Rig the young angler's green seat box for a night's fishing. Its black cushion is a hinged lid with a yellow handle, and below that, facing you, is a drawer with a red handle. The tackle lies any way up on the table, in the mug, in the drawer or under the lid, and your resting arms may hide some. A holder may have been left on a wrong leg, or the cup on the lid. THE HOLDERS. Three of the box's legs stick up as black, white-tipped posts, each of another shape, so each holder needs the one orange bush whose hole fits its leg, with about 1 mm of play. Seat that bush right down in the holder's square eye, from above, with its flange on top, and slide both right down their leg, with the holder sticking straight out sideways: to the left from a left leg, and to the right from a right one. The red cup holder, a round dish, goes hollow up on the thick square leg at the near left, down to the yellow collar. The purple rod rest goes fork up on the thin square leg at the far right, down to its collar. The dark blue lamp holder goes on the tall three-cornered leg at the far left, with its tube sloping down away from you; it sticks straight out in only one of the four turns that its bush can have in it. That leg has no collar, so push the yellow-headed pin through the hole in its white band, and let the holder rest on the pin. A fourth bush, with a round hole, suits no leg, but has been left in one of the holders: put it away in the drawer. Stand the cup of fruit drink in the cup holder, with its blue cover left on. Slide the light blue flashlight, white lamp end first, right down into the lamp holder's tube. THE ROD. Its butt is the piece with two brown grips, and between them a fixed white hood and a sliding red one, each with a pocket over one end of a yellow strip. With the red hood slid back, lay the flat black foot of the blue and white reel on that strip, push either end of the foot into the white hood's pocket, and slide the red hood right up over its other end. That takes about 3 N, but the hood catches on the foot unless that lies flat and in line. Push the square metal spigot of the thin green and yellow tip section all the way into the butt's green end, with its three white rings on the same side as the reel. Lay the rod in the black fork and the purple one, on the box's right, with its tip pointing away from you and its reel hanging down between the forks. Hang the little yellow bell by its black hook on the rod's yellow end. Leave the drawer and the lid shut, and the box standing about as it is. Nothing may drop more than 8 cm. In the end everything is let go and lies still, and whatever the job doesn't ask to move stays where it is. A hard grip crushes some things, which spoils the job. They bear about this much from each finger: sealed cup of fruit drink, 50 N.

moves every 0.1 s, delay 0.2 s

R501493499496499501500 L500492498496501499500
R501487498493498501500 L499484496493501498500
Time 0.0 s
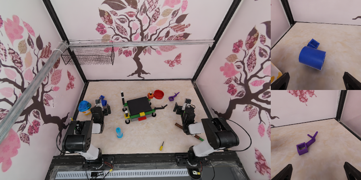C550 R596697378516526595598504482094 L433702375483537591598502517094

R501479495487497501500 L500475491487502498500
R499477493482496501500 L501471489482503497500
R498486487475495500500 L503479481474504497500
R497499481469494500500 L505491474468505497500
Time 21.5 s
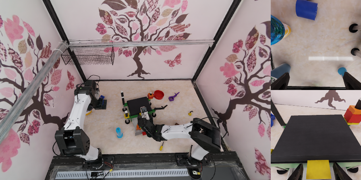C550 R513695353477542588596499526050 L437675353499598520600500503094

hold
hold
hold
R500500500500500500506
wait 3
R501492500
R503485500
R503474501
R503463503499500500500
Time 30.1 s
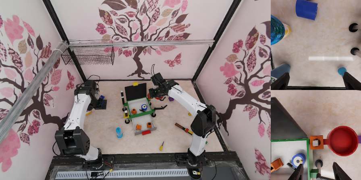C550 R535676384484587546597506524055 L437675353499598520600500503094

R501504500
R500506502500498500500
R500508503
R500510502
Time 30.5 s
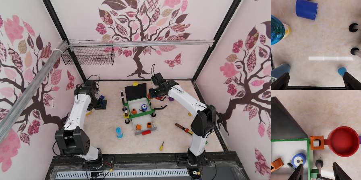C550 R535675384483587546597506524055 L437675353499598520600500503094

R502509500
R502509498498499498500
R502509497497499498500
R503509497497499498500
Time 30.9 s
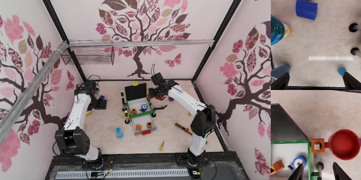C550 R535675386482586548597507525055 L437675353499598520600500503094

R503509496497499498500
R503508496497499498500
R502506497
R501503498
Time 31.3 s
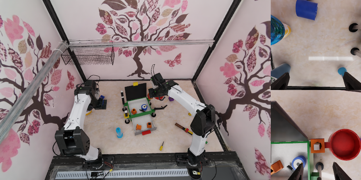C550 R535677386482586547597507525055 L437675353499598520600500503094

R501502498
R501500498
hold
hold
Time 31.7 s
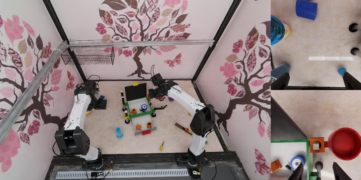C550 R535678385483587545597506525055 L437675353499598520600500503094

hold
R500498501
R500498501
R499498501
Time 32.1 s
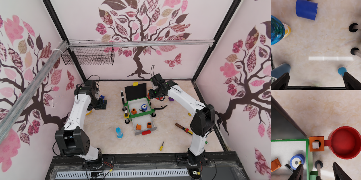C550 R535678385483588545597506525055 L437675353499598520600500503094

R499498501
R499498501
R499498501
R499498501
R499498501
R499498501
R499498501
R499498501
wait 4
R498510505501499501500
R496518509
R496520509501499502500
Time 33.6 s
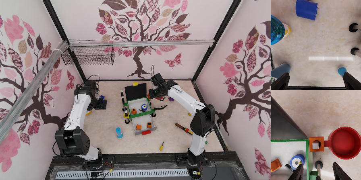C550 R535678385483588545597506525055 L437675353499598520600500503094

R497525509
R498524508
R498521508501500502500
R498519506
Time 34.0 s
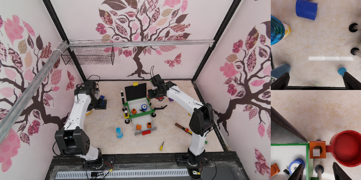C550 R534682388481587546596507526055 L437675353499598520600500503094

R499517505
R499512504
R500513503
R500515503
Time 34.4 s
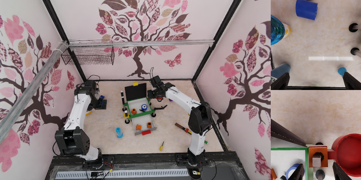C550 R533685390480586547596508526055 L437675353499598520600500503094

R500517503499500500500
R501517502
R501514501
R502511500
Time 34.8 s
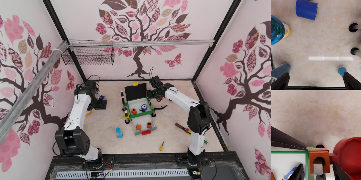C550 R532687391480585548596508526055 L437675353499598520600500503094

R502510499
R502510498
R503510498
R503510498
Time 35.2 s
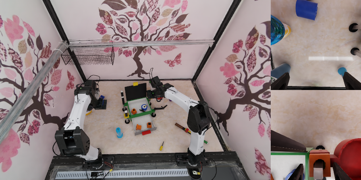C550 R532688392479585548596509526055 L437675353499598520600500503094

R503508498
R502507498
R502507497
R502507496
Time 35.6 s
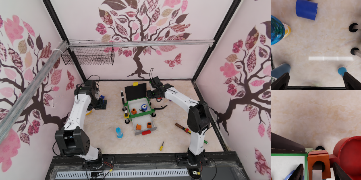C550 R532688392479585549596509526055 L437675353499598520600500503094

R502507496
R502507496
R502507495
R502507495
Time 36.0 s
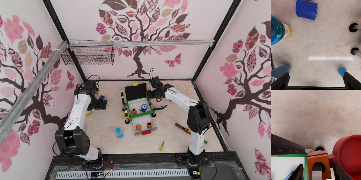C550 R532688392479584549596509526055 L437675353499598520600500503094

R502506495
R504492489498500500500
R507477483499500500500
R509473479
R510467477499500500500
R509465481
R507469483
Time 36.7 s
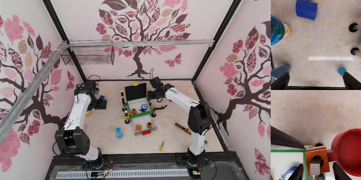C550 R534688390480586547596508526055 L437675353499598520600500503094

R504475488
R502478492
R501479494
R500478496503500502500
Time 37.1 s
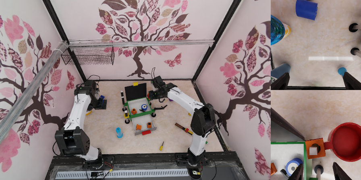C550 R535684386481587545596508526055 L437675353499598520600500503094

R499478496503500502500
R500477497503500502500
R499478498503500502500
R499482500503500502500
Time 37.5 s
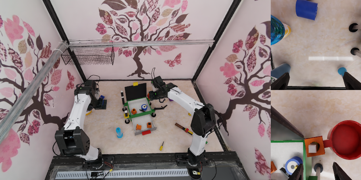C550 R536684385481588544596508526055 L437675353499598520600500503094

R498491500
hold
R500504500
R500504500
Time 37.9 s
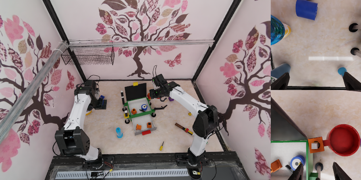C550 R536678385479585548596509526055 L437675353499598520600500503094

R500503501
R499503501
R499503501
R499503500
R500503501
R500503501
R500503501
R500503501
R499503500
R499503500
R500503500
R500502501
R500502501
R502503502500497501500
R504503503500494502500
R505503502500492502500
R505503500501489502500
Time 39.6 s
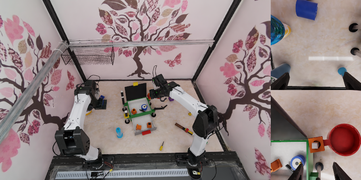C550 R536678385479586547596509526055 L437675353499598520600500503094

R500501498501486502500
R498498497501488502500
R498494498502492501500
R499494498502495501500
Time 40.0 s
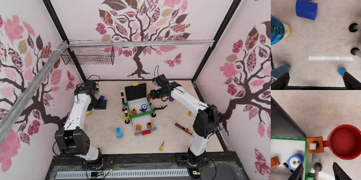C550 R537680386474586544594512533055 L437675353499598520600500503094

R501494499502497501500
R501494499502498501500
R502494499
R502495499
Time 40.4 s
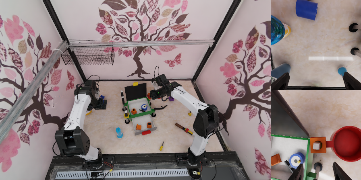C550 R536680385470586543591513538055 L437675353499598520600500503094

R502495499
R502494499
R501494499
R500496500
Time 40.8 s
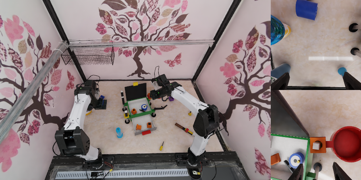C550 R536680385470585543591513540055 L437675353499598520600500503094

R500499500
hold
hold
hold
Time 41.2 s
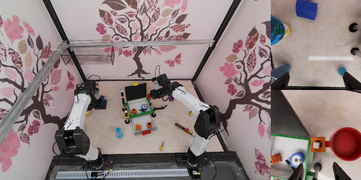C550 R536678385469584544591513540055 L437675353499598520600500503094

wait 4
R498512503499500499500
R496520506498500498500
R494526508498500498500
R494530509497500498500
R495526506497500498500
R495522507
R494518508
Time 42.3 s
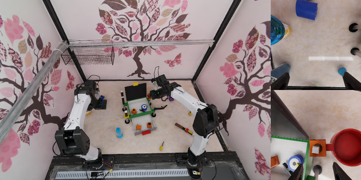C550 R535682387469585543591513540055 L437675353499598520600500503094

R494518508500500499500
R494518508
R495516507
R494517508500500499500
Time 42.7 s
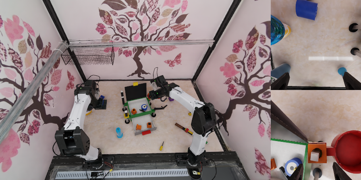C550 R534685389469585543591513540055 L437675353499598520600500503094

R494517508
R495516507500500499500
R497514505
R497512503
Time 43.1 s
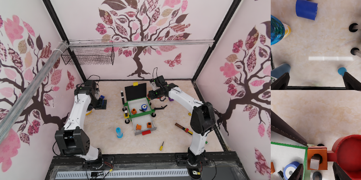C550 R534686390469584544591513540055 L437675353499598520600500503094

R498512502
R498513501
R499512501
R499509500
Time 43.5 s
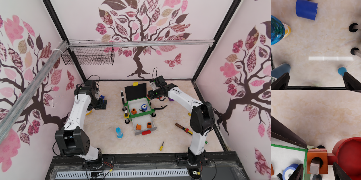C550 R533687391468583545591513540055 L437675353499598520600500503094

R500506499
R500506499
R500506498
R500506498
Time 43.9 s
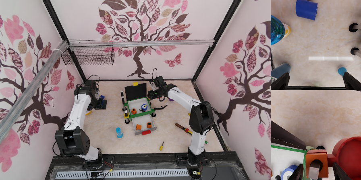C550 R533688392469584545591513540055 L437675353499598520600500503094

R500505497
R500505497
R500505497
R500505497
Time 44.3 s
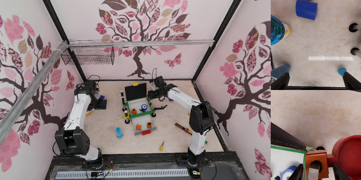C550 R533688392469583546591512540055 L437675353499598520600500503094

R500505497
R500505497498500499460
R501505497498500499460
R499504497498500500462
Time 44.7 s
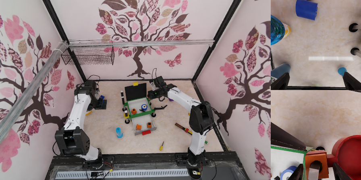C550 R533688392469583546591512540046 L437675353499598520600500503094

R501504498498501500463
R501504498498501500463
R501504498
R501504498
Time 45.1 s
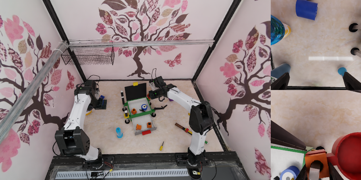C550 R533689392470583546591511540037 L437675353499598520600500503094

R501504498
R501504498
R501504498
R501504498
R501504498
R501504498
R501502499499500500490
R500500500
R500499500500500500515
R500500500500500500515
R500500500500500500514
R500498500
R500497500
R500497500
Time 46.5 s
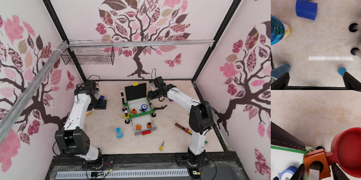C550 R533689392470584546591511540050 L437675353499598520600500503094

R500497500
R500497500
R500497500
R500497500
R500497500
R500497500
R500497500
R500498500
R500498500
R500498500
R500498500
R500498500
R500498500
R500498500
R500498500
R500498500
R500498500
R500498500
R500498500
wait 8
R505485494
R511473488
R518460486500499502500
R523447488503498504500
R527453501503491503500
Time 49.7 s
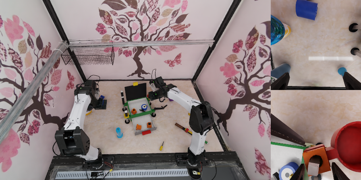C550 R534689389471586542591511540051 L437675353499598520600500503094

R530465513503484501500
R530478518503478500540
R528489516503474500540
R525504514502472499523
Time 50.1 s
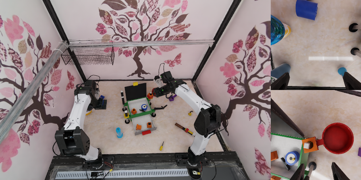C550 R541677388467584542589513544051 L437675353499598520600500503094

R523508513502471500500
R513506510503477500500
R510507509503478500500
R508509508504480500500
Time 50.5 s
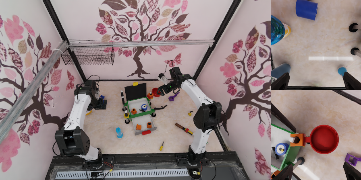C550 R552676394458584533576512564092 L437675353499598520600500503094

R508510510504481500500
R508509509503486500500
R502507509504491500500
R496504509504494501500
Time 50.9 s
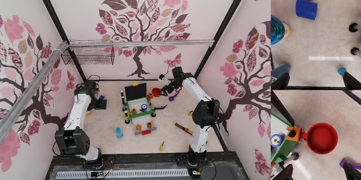C550 R555679395454585526564511576093 L437675353499598520600500503094

R493504509504496502500
R493506511504497502500
R492509511504497502500
R491511511503497501500
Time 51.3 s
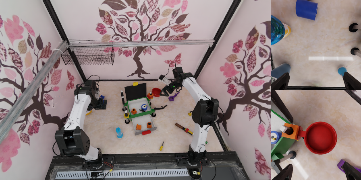C550 R556680396453584526560509579093 L437675353499598520600500503094

R491513510502497501500
R492511509502497501500
R495508508502498501500
R496506506502498501500
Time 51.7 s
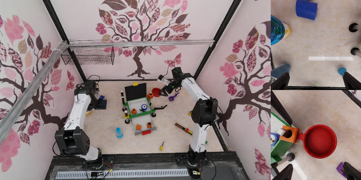C550 R554682397452584526559508580093 L437675353499598520600500503094

R496506506
R496506505
R496505505
R497505504
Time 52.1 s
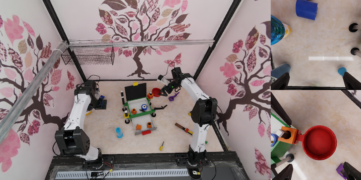C550 R554682398452584527559508581093 L437675353499598520600500503094

R498504503
R499502501
hold
hold
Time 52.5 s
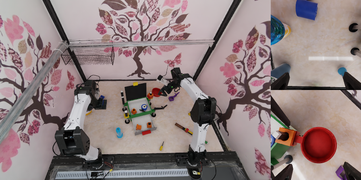C550 R553683399451583527558507581093 L437675353499598520600500503094

hold
hold
R499500504501497501500
R497500508503493502500
R496504509502492503500
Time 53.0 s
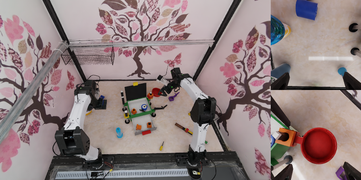C550 R553683399451583527557507582093 L437675353499598520600500503094

R496504509501493503500
R497502507501495503500
R497500505500496502500
R499497503
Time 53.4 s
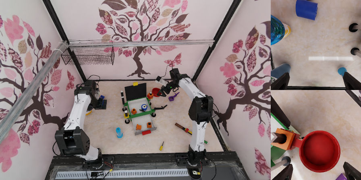C550 R551687401447582523551509586093 L437675353499598520600500503094

R498496504
R498497503501500501500
R497499504502500501500
R497499505
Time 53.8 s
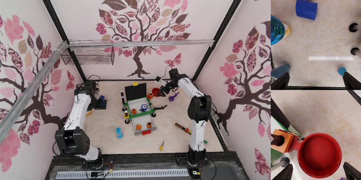C550 R550689402446581521548509587093 L437675353499598520600500503094

R497500504
R498500502
hold
hold
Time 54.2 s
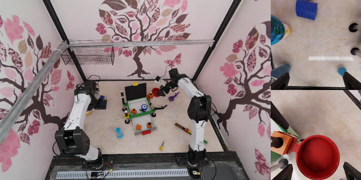C550 R549688403445580523548508587093 L437675353499598520600500503094

R497506501
R494510502
R493513502498501500500
R493512502
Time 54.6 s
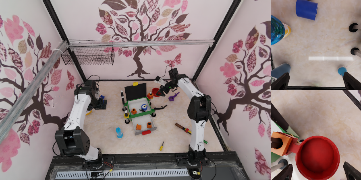C550 R549689403445580523548507588093 L437675353499598520600500503094

R495510502
R498506502
R498505503
R497505504500501500500
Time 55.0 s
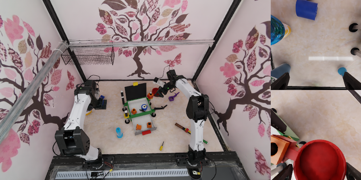C550 R546693403445580522547509588093 L437675353499598520600500503094

R495507504
R496505503
R498502502
R500499502
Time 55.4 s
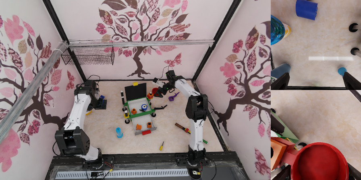C550 R545694404444580521547509588093 L437675353499598520600500503094

R501499502
R502499501
R502499501
R502499501
R501499501
